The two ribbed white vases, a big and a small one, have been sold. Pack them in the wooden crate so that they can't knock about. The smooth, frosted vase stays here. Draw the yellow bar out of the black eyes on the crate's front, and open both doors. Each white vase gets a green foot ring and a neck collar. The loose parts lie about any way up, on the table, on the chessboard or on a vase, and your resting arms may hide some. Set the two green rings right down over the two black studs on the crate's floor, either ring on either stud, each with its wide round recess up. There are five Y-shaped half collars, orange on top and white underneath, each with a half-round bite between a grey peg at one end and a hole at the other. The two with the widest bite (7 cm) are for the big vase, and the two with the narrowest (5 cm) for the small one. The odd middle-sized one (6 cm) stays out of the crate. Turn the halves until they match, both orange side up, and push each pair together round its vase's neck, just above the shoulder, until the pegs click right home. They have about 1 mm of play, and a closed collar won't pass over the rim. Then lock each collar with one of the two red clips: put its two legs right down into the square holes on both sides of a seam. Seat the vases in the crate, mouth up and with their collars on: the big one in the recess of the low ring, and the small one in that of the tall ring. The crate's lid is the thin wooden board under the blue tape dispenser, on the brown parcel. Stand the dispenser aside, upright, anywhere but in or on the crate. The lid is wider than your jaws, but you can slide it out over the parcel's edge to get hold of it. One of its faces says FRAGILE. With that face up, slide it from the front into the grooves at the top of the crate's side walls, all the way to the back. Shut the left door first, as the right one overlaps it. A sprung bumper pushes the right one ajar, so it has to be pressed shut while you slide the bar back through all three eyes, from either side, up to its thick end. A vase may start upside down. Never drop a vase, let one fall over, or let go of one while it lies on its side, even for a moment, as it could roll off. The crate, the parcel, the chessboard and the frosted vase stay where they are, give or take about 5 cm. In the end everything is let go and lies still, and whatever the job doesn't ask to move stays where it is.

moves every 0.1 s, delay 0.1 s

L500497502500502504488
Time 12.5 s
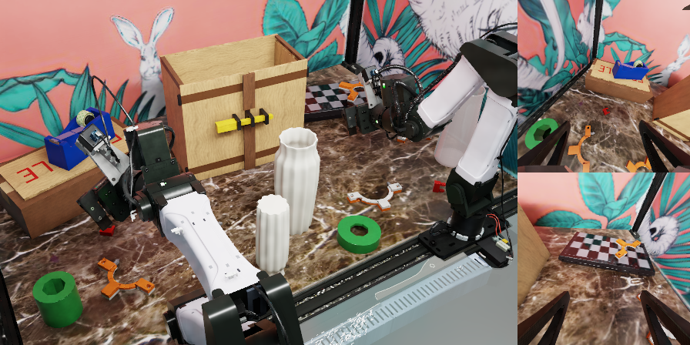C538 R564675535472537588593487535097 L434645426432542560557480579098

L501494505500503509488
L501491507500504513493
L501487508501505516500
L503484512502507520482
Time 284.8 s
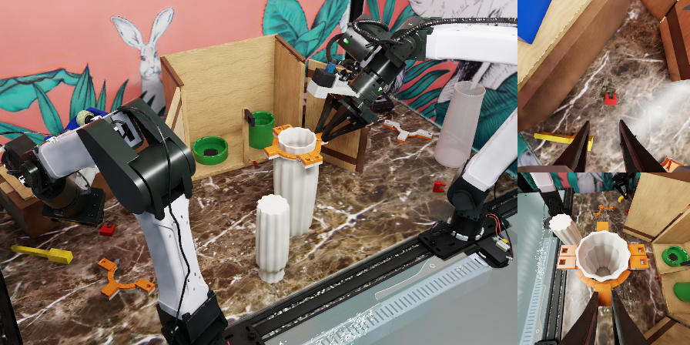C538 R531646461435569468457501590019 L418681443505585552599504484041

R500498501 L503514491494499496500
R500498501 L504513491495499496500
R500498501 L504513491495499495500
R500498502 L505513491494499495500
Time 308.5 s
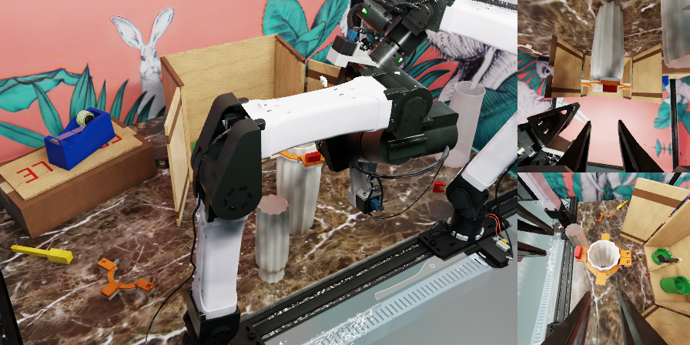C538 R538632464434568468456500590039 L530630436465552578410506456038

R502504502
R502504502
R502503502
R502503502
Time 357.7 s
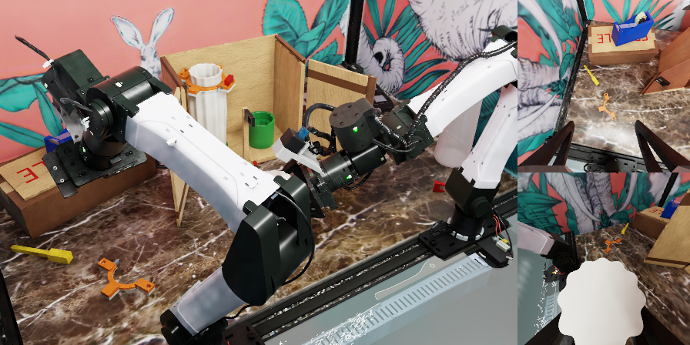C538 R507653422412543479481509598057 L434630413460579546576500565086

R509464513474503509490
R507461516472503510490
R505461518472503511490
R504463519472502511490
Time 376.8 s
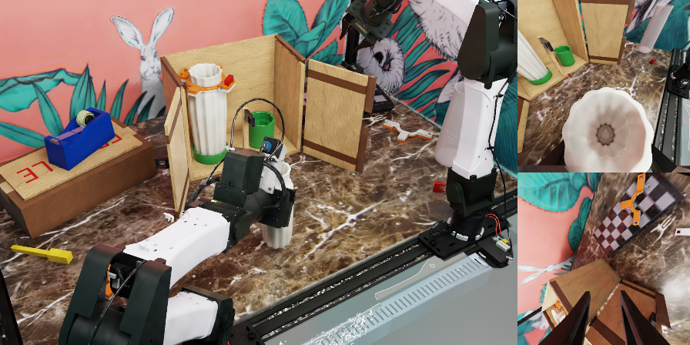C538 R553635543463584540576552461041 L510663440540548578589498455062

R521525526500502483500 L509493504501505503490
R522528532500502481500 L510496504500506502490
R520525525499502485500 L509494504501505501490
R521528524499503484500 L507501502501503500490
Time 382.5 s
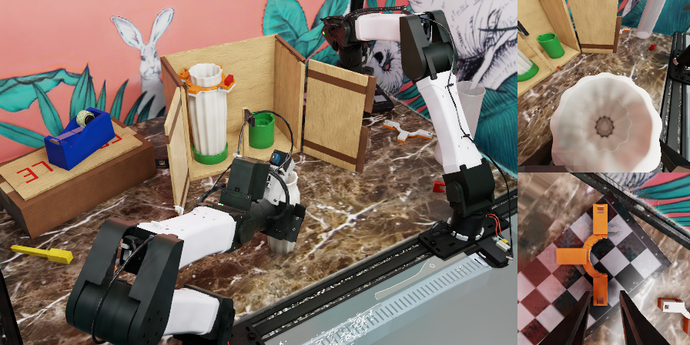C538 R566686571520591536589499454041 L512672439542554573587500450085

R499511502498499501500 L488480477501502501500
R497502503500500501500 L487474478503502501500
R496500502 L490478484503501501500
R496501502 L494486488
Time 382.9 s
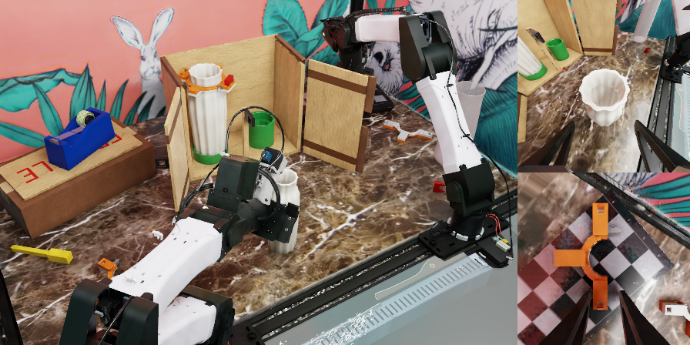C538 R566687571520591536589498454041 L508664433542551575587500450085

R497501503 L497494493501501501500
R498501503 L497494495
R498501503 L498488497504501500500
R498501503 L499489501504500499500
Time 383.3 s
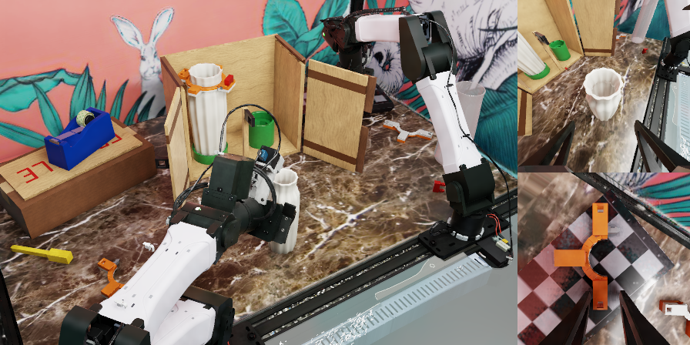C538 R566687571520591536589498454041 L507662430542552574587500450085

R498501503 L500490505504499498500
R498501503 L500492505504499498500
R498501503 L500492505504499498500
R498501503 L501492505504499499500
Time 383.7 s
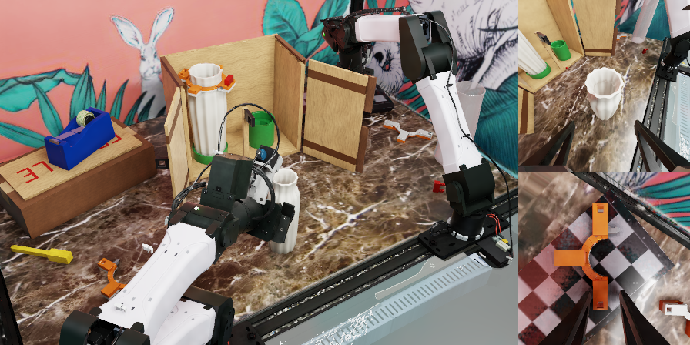C538 R566687571520591536589498454041 L507661429542552574587500451085

R498501503 L501492505504500499500
R498501503 L501492505504500499500
R498502502 L501492505504500499500
R499504500 L501491505504499498500
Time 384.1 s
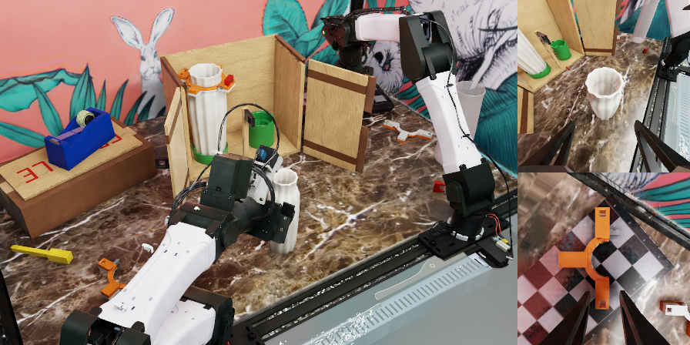C538 R566686572520591537589500454041 L506662429542553574587500451085

R499506499 L501491505504500498500
R499506499 L501491504504500499500
R499506499 L501492504504500499500
R499506499 L502492504504500499500
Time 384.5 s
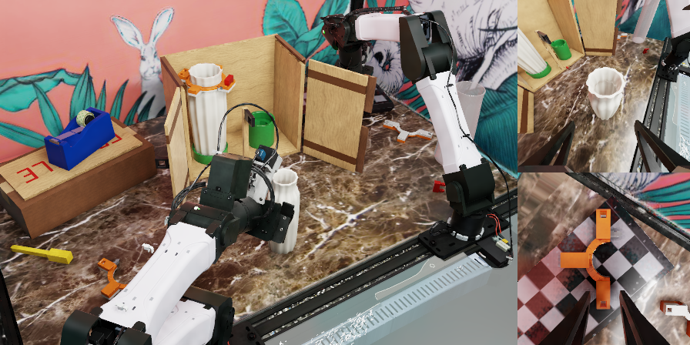C538 R566686572520591537589500454041 L506662430542553574587500451085

R499505499 L502491504504500499500
R499505499 L502491504504500499500
R499505499 L502491504504500499500
R500504499 L501492504504500499500
R500503499 L501492504504500499500
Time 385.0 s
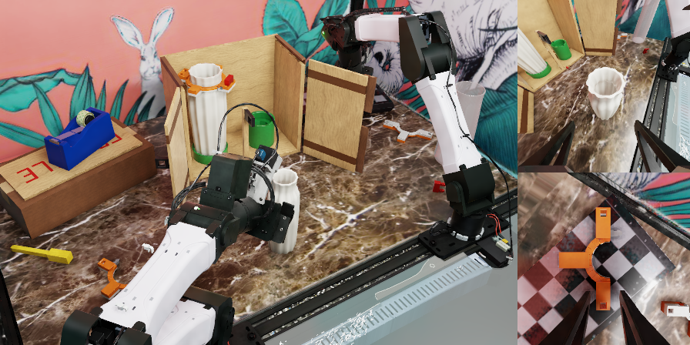C538 R565687572520591537589499454041 L506662430542553574587500451085

R500503499 L501492504504500499500
R499503499 L502492504504500499500
R499503499 L502493503504500499500
R499503499 L501493503503500499500
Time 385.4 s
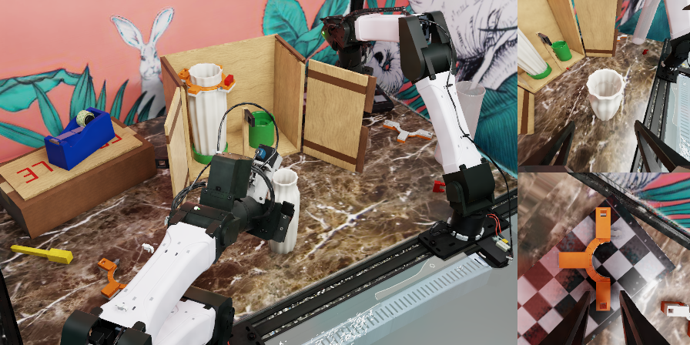C538 R565687572520591537589499454041 L506661430542552575587500451085

R499503499 L500494503503499499500
R499503499 L500494503503499499500
R500503497499500500466 L501494503503500499500
R501503496498500500466 L500494503503499499500
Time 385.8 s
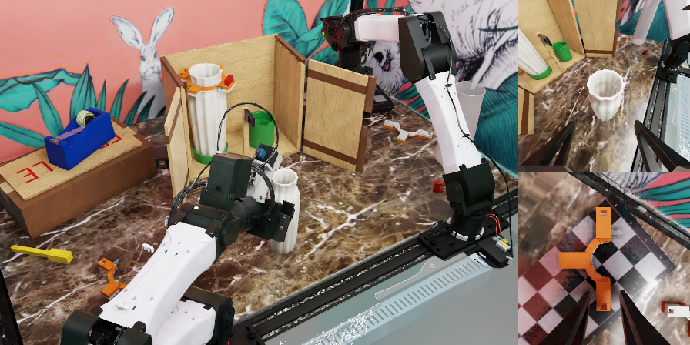C538 R565687572520591537589499454033 L506661430542552575587500451085

R502498493497500499483 L501494503503500499500
R504493490495500498491 L501494503503500499500
R503479492497500499491 L501494503503500499500
R502468496499500500491 L501494503503500499500
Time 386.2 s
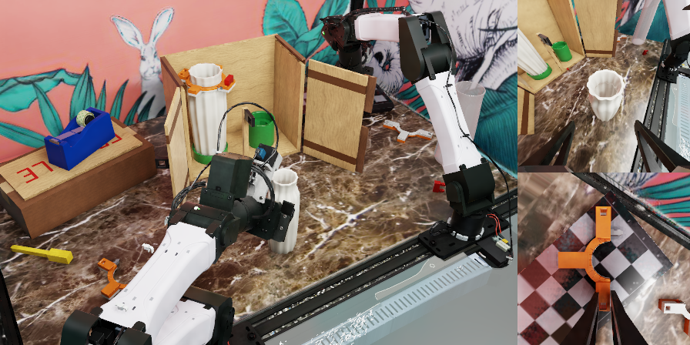C538 R566685571521592534589497454018 L506661430542552575587500451085

R500471500 L501494502503500499500
R500476501 L501494502503500499500
R500486500500500500490 L501495502503500499500
R500493499500500500490 L501495503503500499500
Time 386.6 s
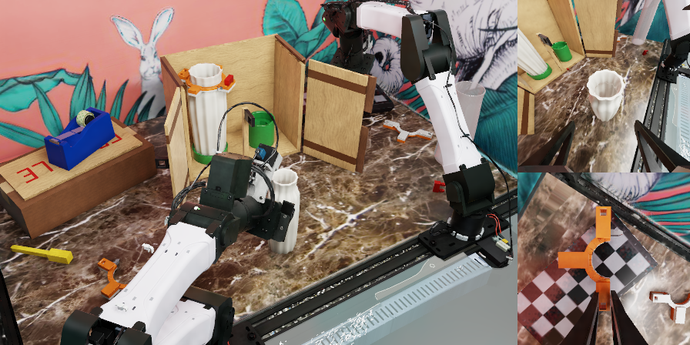C538 R565677573519591537589500454018 L506661430542552575587500451085

R501500498 L501495502503500499500
L501495502503500499500
L501495502
L501495502
L501495502
L501495502
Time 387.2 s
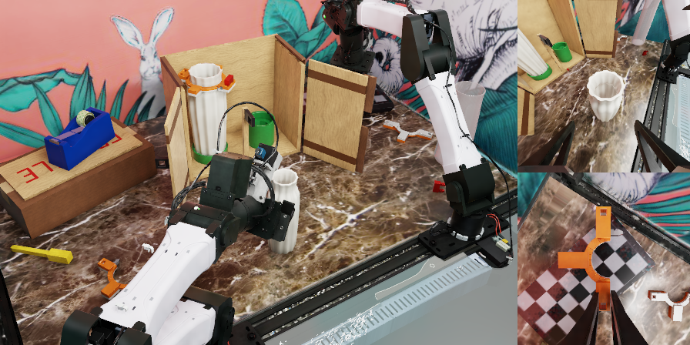C538 R565676573519591537589500454018 L507661430542551575587500451085

L500497502
L500498501
hold
hold
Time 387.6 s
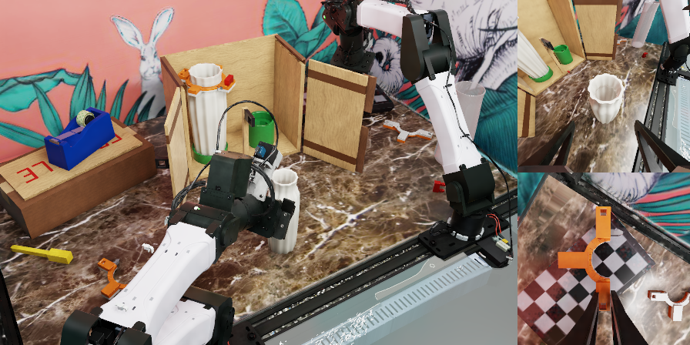C538 R565677572520591536589499454018 L507660431542550576587500451085

hold
R500498501
R499498501
R499498501
R499498501
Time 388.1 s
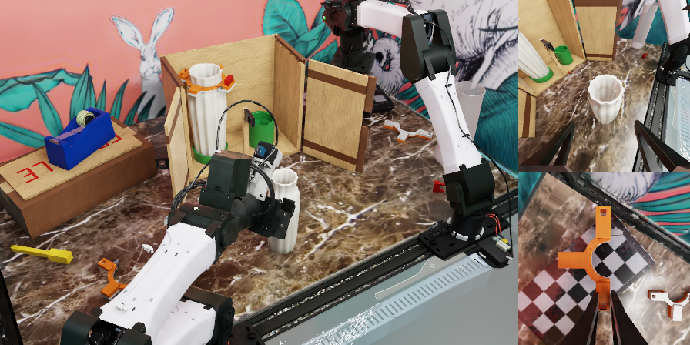C538 R565677572520591536589499454018 L507659431543549576587500451085

R500498501
R500498501
R503488502501492501490
R506478503502483502490
R514467499503477502490
R522452498506474503490
R525443495508471503490
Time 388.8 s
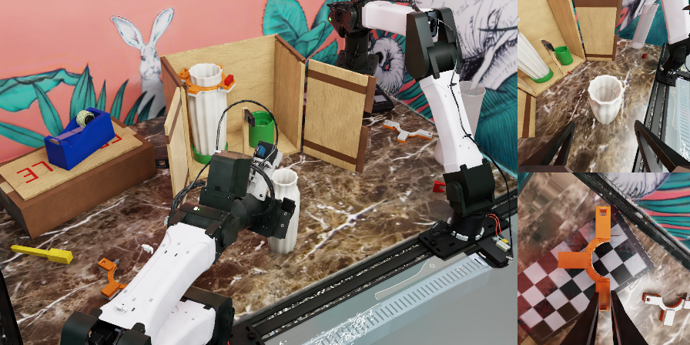C538 R568677570515593534594498465018 L507659431543549576587500451085

R522444492509469502490
R519454484507468501490
R516462479506467500490
R515468473505467500490
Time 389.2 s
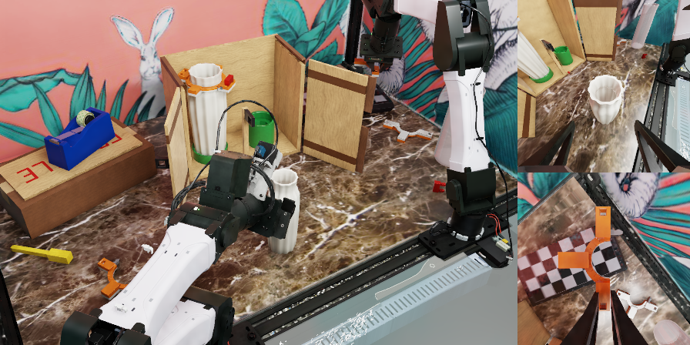C538 R578664566504592540599501489018 L507659431543549576587500451085

R515469471506467501490
R507473480506475501490
R505476477505476501490
R504481472502477501490
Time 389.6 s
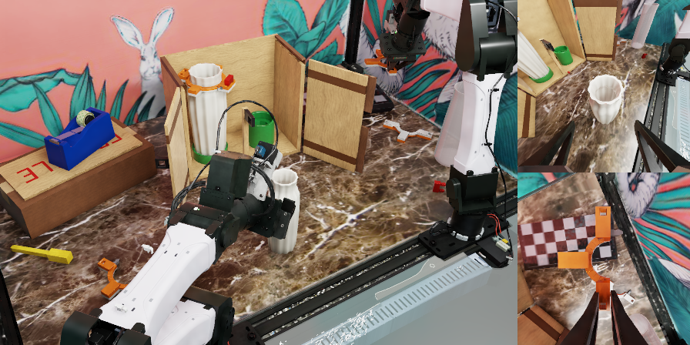C538 R586658557494591541599501514018 L507659431543549576587500451085

R506486466500477501490
R509482462501477501490
R510480459502476502490
R506482464502478502490
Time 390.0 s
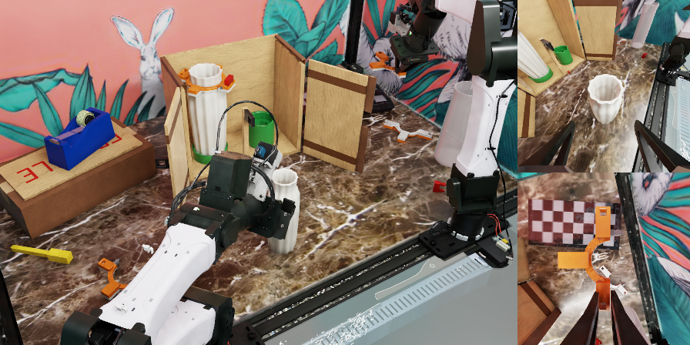C538 R589655547487592537595501532018 L507660431543549576587500451085

R503483462503477502490
R502486459502476502490
R502489460501477502490
R502486458502477503490
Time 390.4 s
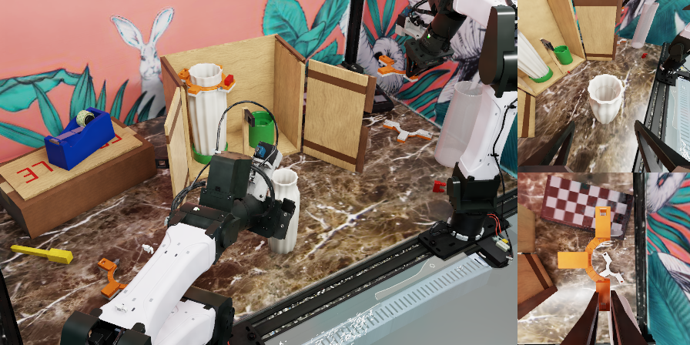C538 R593652536480592535587501549018 L507660431543549576587500451085

R502487456502476503490
R500489457501478503490
R499489455501477503490
R498490453502475503490
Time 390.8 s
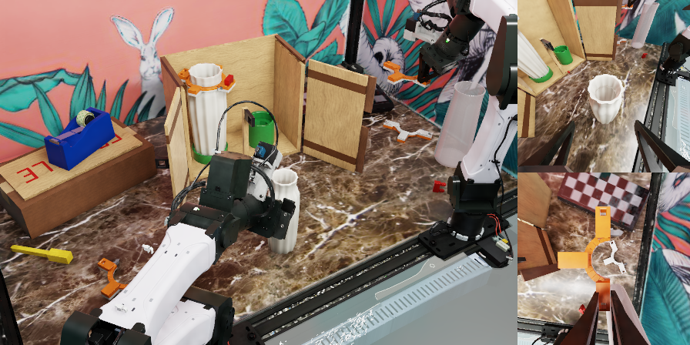C538 R596649525474591532578500563018 L507660431543549576587500451085

R497493456501477503490
R496493453501476503490
R495493451501475504490
R494495457501478504490
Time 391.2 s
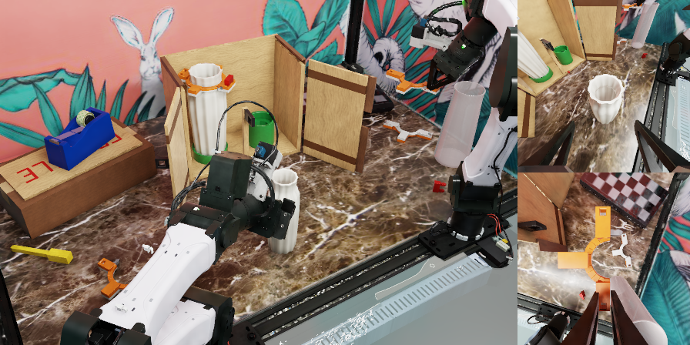C538 R598648513469591527564499576018 L507660431543549576587500451085

R493496454501476504490
R490498452502473504490
R491499460501478504490
R488501459501478504490
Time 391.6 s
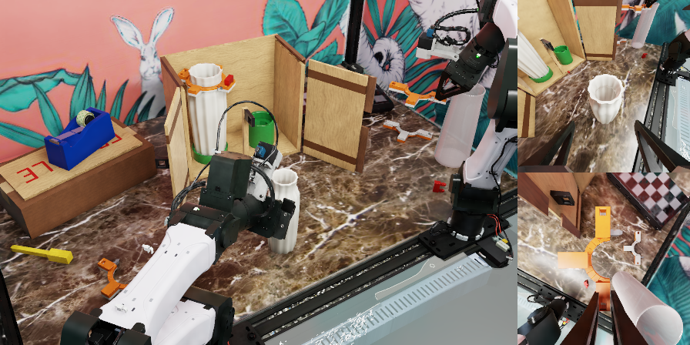C538 R599647501465591522549497587018 L507660431543549576587500451085

R486504459501477504490
R482512458500475503490
R479516459501473503490
R475524471503474501490
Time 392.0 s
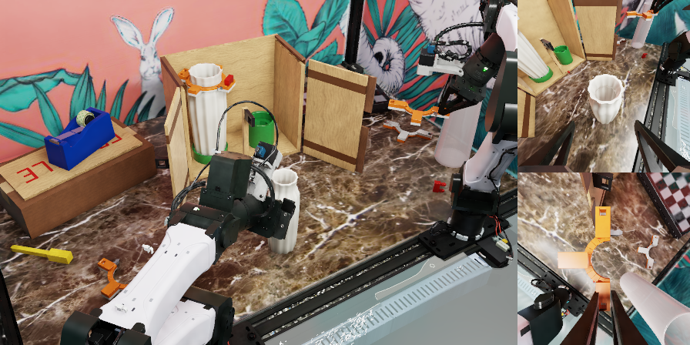C538 R598651491462591516530496595018 L507660431543549576587500451085

R473530482506474499490
R470532491505478500490
R471531497504483500490
R470530499502487501490
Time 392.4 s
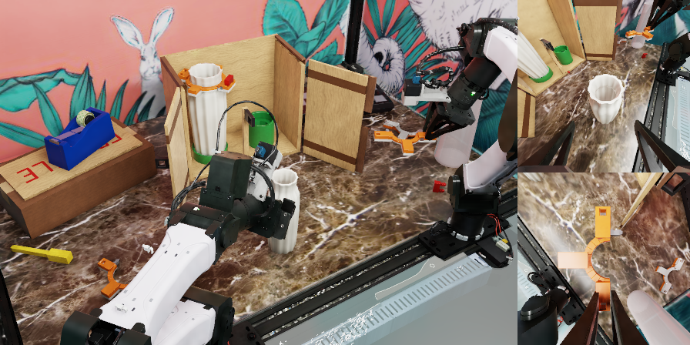C538 R589662484461592507504494600018 L507660431543549576587500451085

R479520501502493502490
R480518504501495502490
R480520506500494503490
R475526503499492502490
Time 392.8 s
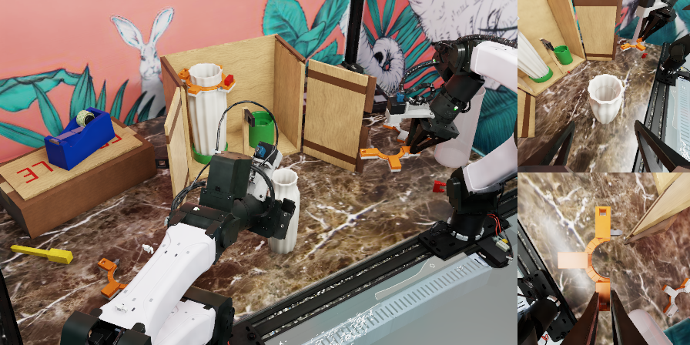C538 R583670483460592504492493599018 L507660431543549576587500451085

R474529502498491502490
R472529504499491502490
R471530507500491503490
R471531507500491503490
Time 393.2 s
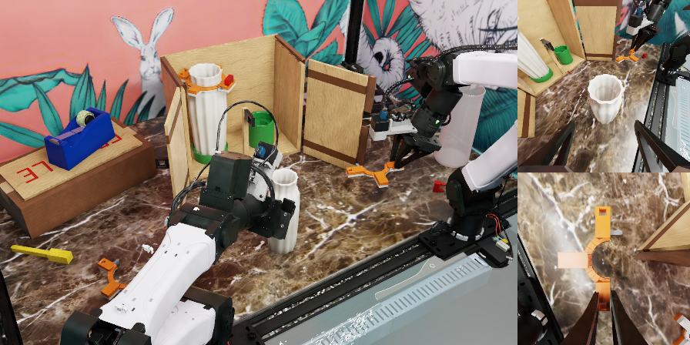C538 R575680483461592495481498598018 L507660431543549576587500451085

R479532503499494502490
R487532499498496502490
R493523498
R495515499
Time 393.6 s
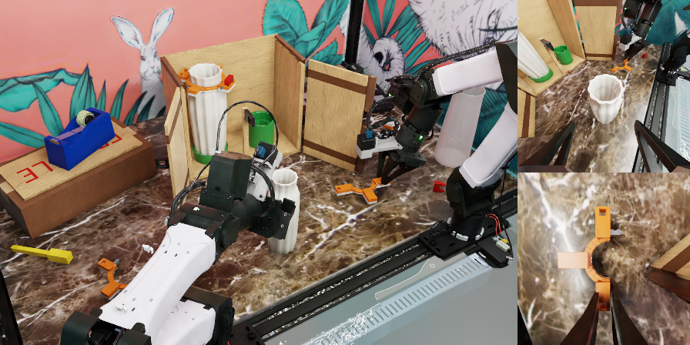C538 R571692483463592489475501597018 L507660431543549576587500451085

R494508500501499503490
R495507499
R498509495
R500511492497499499490
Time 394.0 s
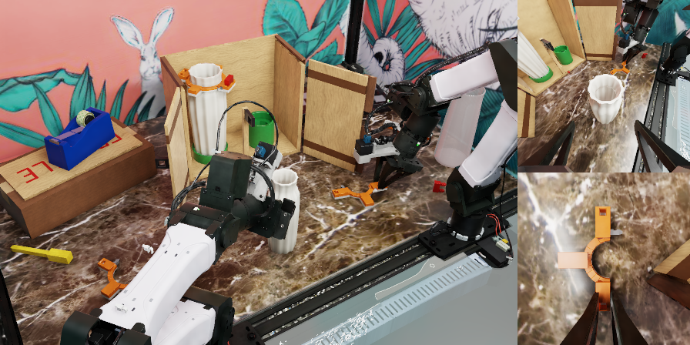C538 R570695484460591491475498597018 L507660431543549576587500451085

R502510492497499498490
R503509493497499497490
R505509489496498497517
R506510487495498496517
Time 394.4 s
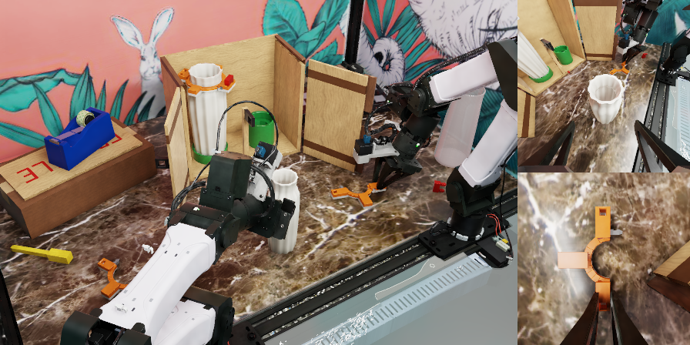C538 R569695484459591491476498597019 L507660431543549576587500451085

R507498489496497497513
R506483493498496499500
R508475494498496499500
R507468497499497501500
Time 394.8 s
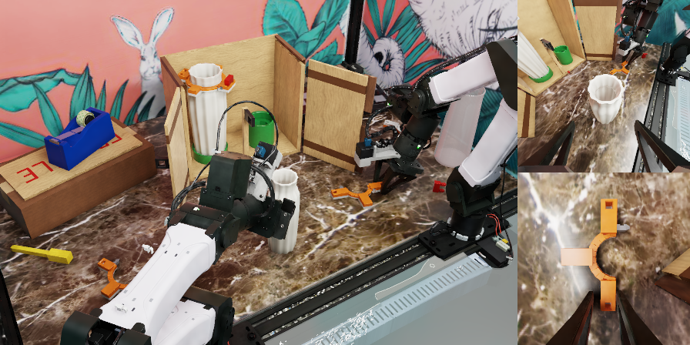C538 R571695483462592489474501597033 L507660431543549576587500451085

R505471500
R504476499499499501500
R502484496
R502489495
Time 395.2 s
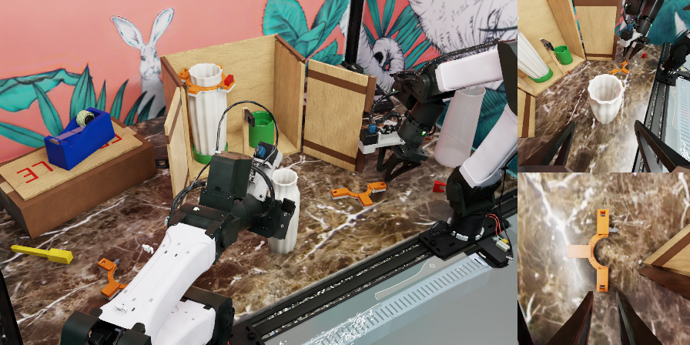C538 R572688485461592491474498597033 L507660431543549576587500451085

R501492495
R500493496
R499492497
R499492498
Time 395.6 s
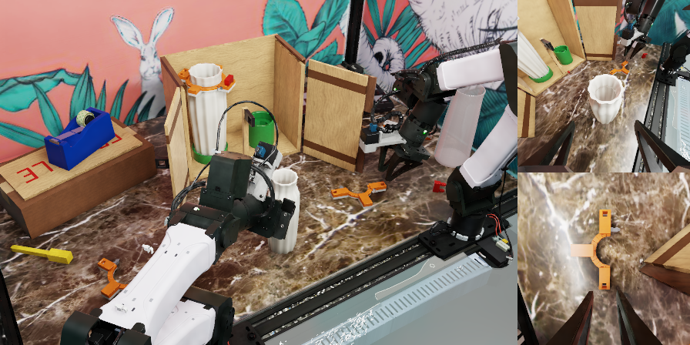C538 R572687485462592490474500597033 L507660431543549576587500451085

R499492498
R499492498
R499492498
R499493498
R499493498
R499492498
R499493498
R503489496499497502507 L502495498499502496488
R506485494498495502507 L503490496499503492488
R509481493497493503500 L506486494498505488493
R510479490497491504500 L508483493497506485500
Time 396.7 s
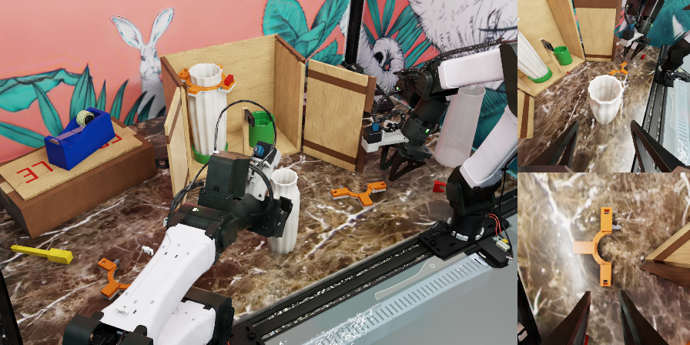C538 R574686485462592490473500596040 L507659430544548576587498451074

R512479491496493504500 L506481493496507484482
R513478493495495504500 L503477493495506484482
R513477496495497504500 L501474493494506484490
R513477497495497504500 L503473492494507484500
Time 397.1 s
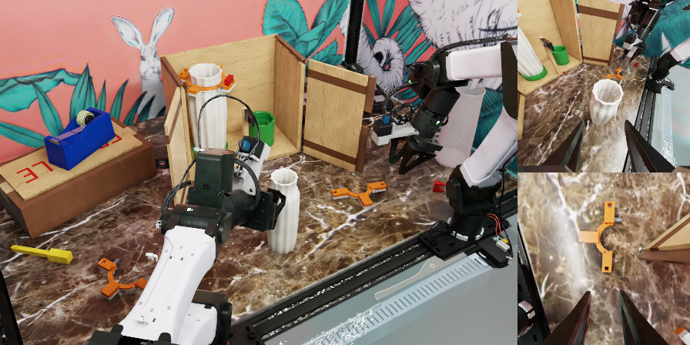C538 R579682486462592488471500596040 L505655430551544574586485451056

R514475500495499503500 L503471492494507483492
R516472503495501501500 L502469492494507483492
R517470507496503500500 L501464492495507482500
R518470508496504499500 L501461493496507482500
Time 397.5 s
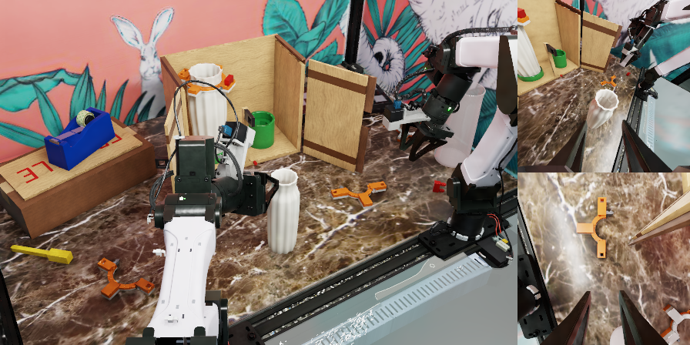C538 R585675491462592490475500597040 L503647430557538573582471451049

R514472510495506497500 L501459493496507482500
R509472513495508497500 L501458492496507481500
R505471515495510496500 L499456493496507481500
R504472517495512496500 L499456493497507481500
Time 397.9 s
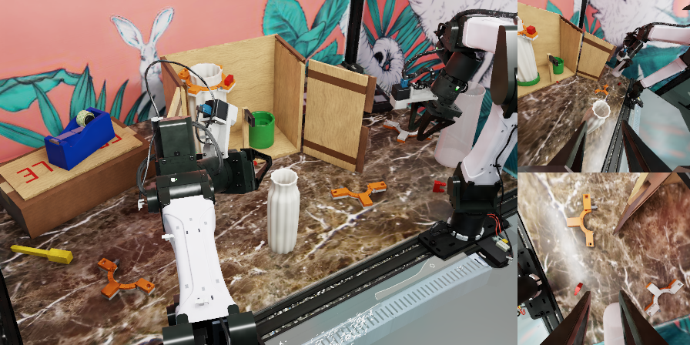C538 R589667498464593494482499598040 L500635431562529573577459451049

R501476517495513496500 L498456494497507482500
R498482516495513495500 L497456494498507483500
R496485516495513495500 L496454495499507483500
R493486516495512495500 L495454496500506484500
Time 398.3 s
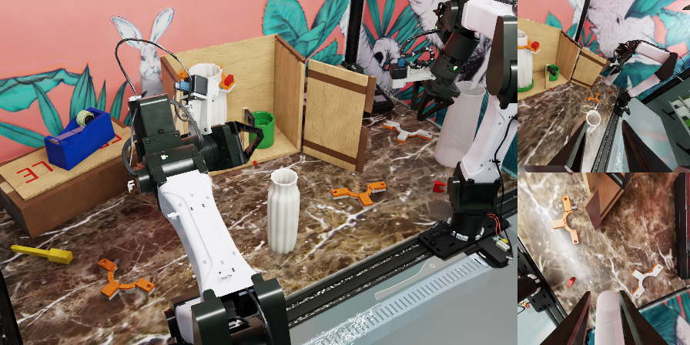C538 R590661507468595499494499600040 L497622431566520572570448450049

R495490524497514494500 L494453496500506483500
R496495530499516494500 L491451497500505484500
R498498531500516494500 L491452497501505485500
R501505535500518493500 L494463496500505486500
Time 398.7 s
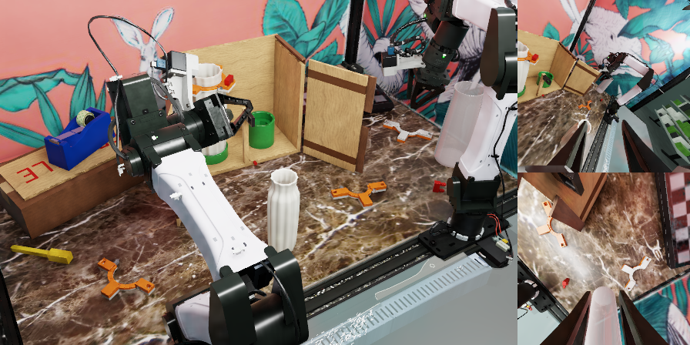C538 R589659516475597502507499600040 L492609432569510572561439450049

R503510538499520491500 L498473493499505486500
R503509530499517493500 L501482493498505489500
R504514529498516493500 L501487494498504491500
R505517528498517493500 L500487496498503492500
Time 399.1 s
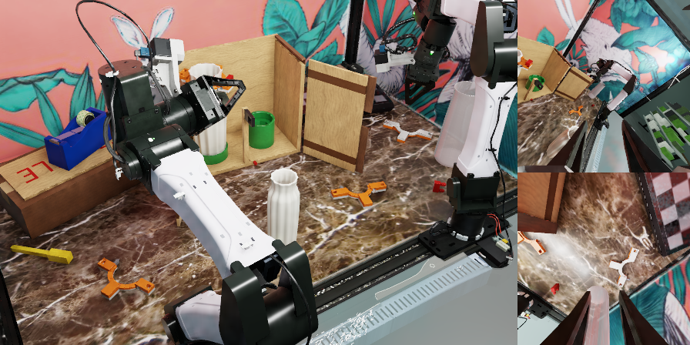C538 R591663527484599505524500597040 L491602431570502571553432449049

R505518529499516493500 L498490497498502493500
R502523530498515493500 L498491499498501494500
R499524531497513493500 L498491499499501494500
R496524532497512493500 L498493500498502494500
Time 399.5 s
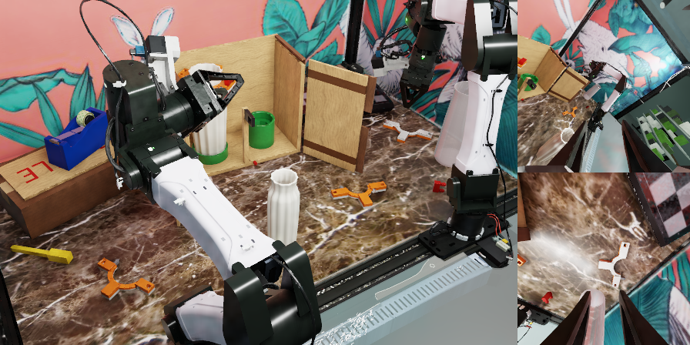C538 R593671535492600503539500592040 L490600431571498570547428450049

R496517523498509495500 L498496500498501495500
R494514517498507496500 L498493499499501497500
R493509514497505497500 L497494500500500497500
R491509515497504498500 L496497501499500497500
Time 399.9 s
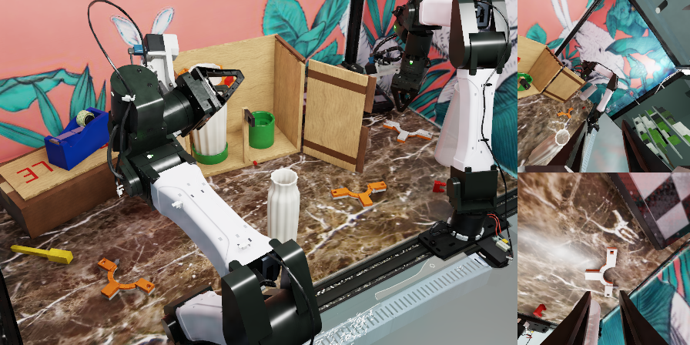C538 R592678543498600501548500588040 L491598431572495569544426449049

R491511510496503498500 L496499502499500497500
R492510504495503498500 L496498502
R493505503496502499500 L496500502
R493501504 L496501502
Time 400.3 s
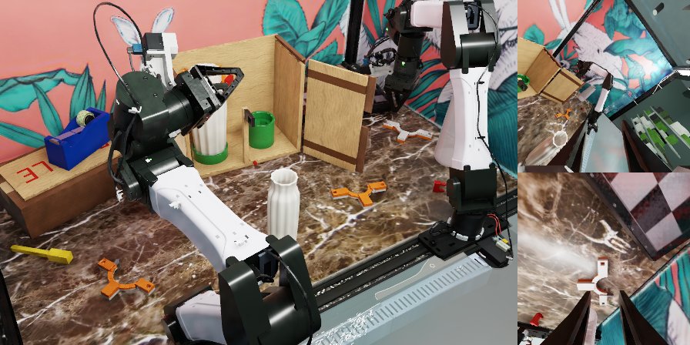C538 R591682548500600500551500586040 L491597430573493568542426448049

R493500503498500500500 L496502503
R493500503 L495503503497499498500
R493501503 L495503504497499498500
R493501502 L495503504497499498500
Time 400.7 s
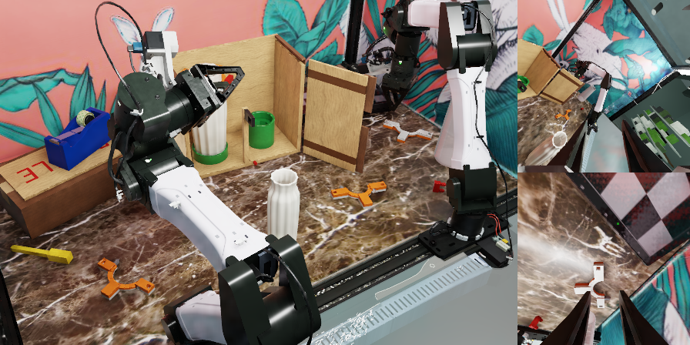C538 R590682551500600501552499585040 L491597430573493568542426448049

R495501499 L495503504497499498500
R495501495497498500500 L495503504497499498500
R496500495497498500500 L495503504497499498500
R496500495497498500500 L496503503498499498500
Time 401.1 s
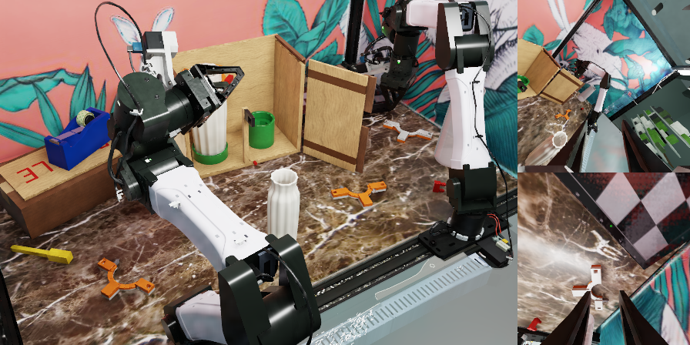C538 R589682552501600501552499585040 L491597431572493569542425448049

R496500495497498500500 L497502502
R496500495497498500500
R496500495497498500500
R496500496
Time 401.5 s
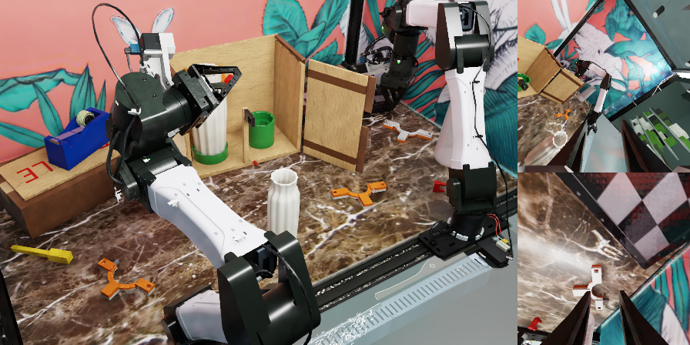C538 R589682552501600500552500586040 L490597431572493569541424449049

R497500497
R498500498
hold
hold
